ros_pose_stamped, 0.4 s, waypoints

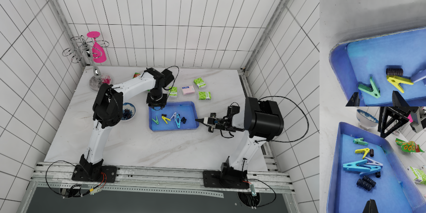R 285 -193 52, 26 95 -18, 88 -15 46, 0. L 345 25 74, 3 -3 -100, -7 -100 3, 40. Camera -176 -15 833, 57 3 -82, 5 -100 -1
right_pose: {position: {x: 0.2847, y: -0.1929, z: 0.0518}, orientation: {x: -0.482, y: -0.598, z: -0.587, w: 0.254}}
right_gripper: {position: 0.0000}
left_pose: {position: {x: 0.3452, y: 0.0245, z: 0.0740}, orientation: {x: 0.999, y: -0.036, z: 0.017, w: 0.016}}
left_gripper: {position: 0.0403}

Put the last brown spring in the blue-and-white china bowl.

right_pose: {position: {x: 0.2845, y: -0.1946, z: 0.0412}, orientation: {x: -0.501, y: -0.603, z: -0.570, w: 0.246}}
left_pose: {position: {x: 0.3461, y: -0.0140, z: 0.0516}, orientation: {x: 0.998, y: -0.057, z: 0.000, w: -0.001}}
left_gripper: {position: 0.0408}
